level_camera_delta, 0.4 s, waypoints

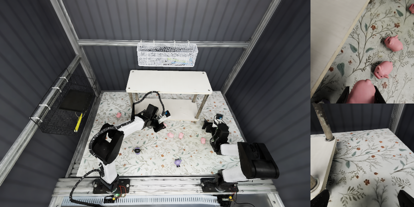R 405 789 493, 14 31 94, 99 0 -15, 94. L 63 797 461, 63 74 24, 39 -4 -92, 32. Camera 885, 1 77 64, 100 -1 0

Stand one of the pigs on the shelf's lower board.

R500500500 L528474560508449497493
